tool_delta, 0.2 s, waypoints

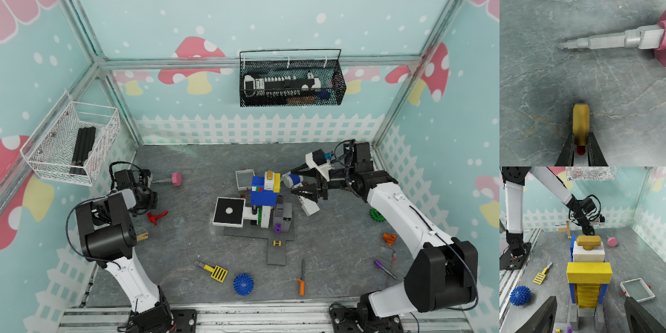R 136 603 439, -96 24 10, 10 -1 99, 67. L -394 872 539, 0 85 52, 100 1 -2, 15. Camera 892, 0 77 63, 100 0 0

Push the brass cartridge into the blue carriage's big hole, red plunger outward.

R500500500500499501499 L515500475499500501485
